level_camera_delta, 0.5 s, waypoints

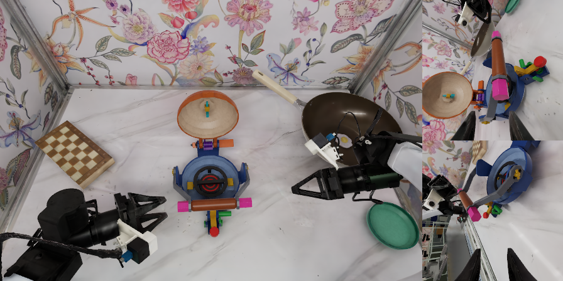R 215 543 249, -88 47 2, 43 79 43, 32. L -106 547 200, 87 26 42, 2 83 -56, 39. Camera 696, 1 81 58, 100 -1 0

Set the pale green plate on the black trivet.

R567499493475544482499 L498507498498499502501
